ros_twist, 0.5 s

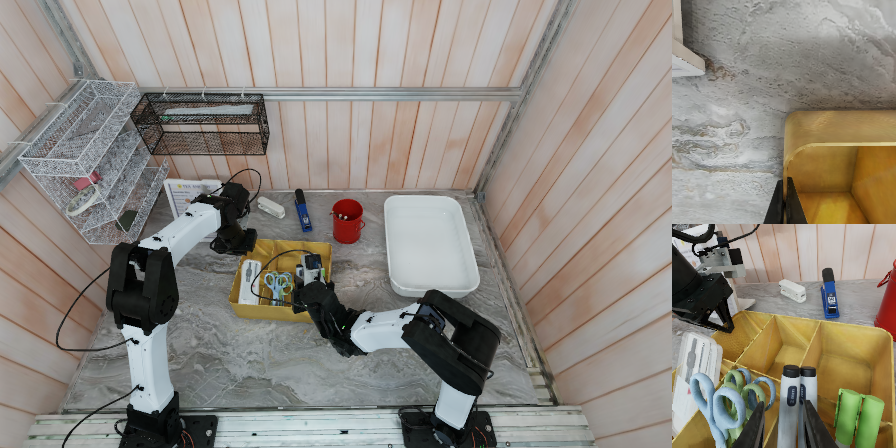R 324 24 120, 85 41 -34, 35 -91 -22, 28. L 439 199 73, 19 -3 -98, -9 -100 1, 3. Camera -124 -59 878, 64 -1 -77, -1 -100 0

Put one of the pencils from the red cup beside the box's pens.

right_twist: {linear: {x: 0.031, y: -0.071, z: 0.041}, angular: {x: -0.32, y: -0.12, z: 0.17}}
right_gripper: {position: 0.033}
left_twist: {linear: {x: 0.000, y: -0.001, z: 0.000}, angular: {x: 0.00, y: 0.00, z: 0.00}}
left_gripper: {position: 0.000}
